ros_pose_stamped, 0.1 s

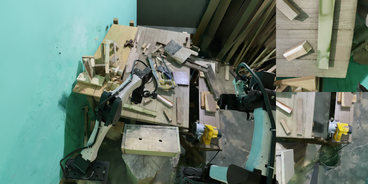R 271 -350 448, 47 -2 -88, -3 -100 0, 92. L 436 73 186, 8 7 -99, -99 12 -7, 68. Camera -125 42 1076, 56 3 -83, 7 -100 1
right_pose: {position: {x: 0.2712, y: -0.3504, z: 0.4476}, orientation: {x: 0.970, y: -0.015, z: 0.243, w: 0.005}}
right_gripper: {position: 0.0918}
left_pose: {position: {x: 0.4359, y: 0.0726, z: 0.1859}, orientation: {x: -0.663, y: 0.747, z: 0.000, w: 0.051}}
left_gripper: {position: 0.0684}

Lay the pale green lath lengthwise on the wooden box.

left_pose: {position: {x: 0.4400, y: 0.0588, z: 0.1812}, orientation: {x: -0.644, y: 0.763, z: -0.004, w: 0.042}}
left_gripper: {position: 0.0680}
